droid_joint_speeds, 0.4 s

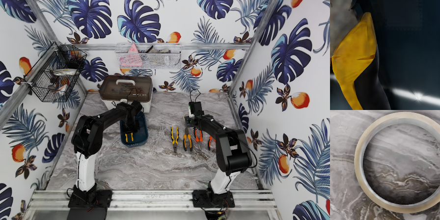R joints 12 99 62 -18 3 3, 422 -228 73, 55 7 -83, 12 -99 0, 32. L joints -25 122 93 -62 -4 -40, 362 145 30, 0 8 -100, 25 -97 -8, 13. Camera -119 -64 882, 62 0 -79, 0 -100 0

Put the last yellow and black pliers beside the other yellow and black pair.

[0.00, 0.00, 0.00, 0.00, 0.00, 0.00, 0.66, 0.00, 0.00, -0.01, 0.01, 0.00, 0.00, 1.00]
